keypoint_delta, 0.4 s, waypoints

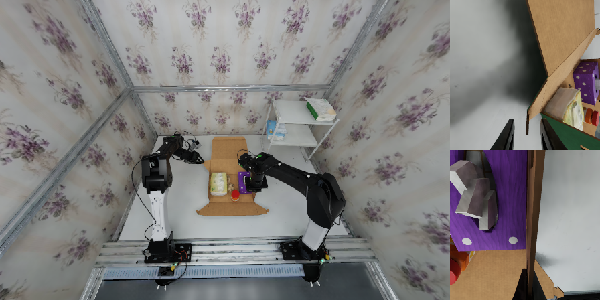R 159 708 314, 7 100 -6, 100 -7 2, 3. L -147 733 516, 73 68 3, 65 -68 -35, 28. Camera 788, 0 77 64, 100 -1 0

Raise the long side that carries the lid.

R500500500504500500495500500 L500500500482520510518482490
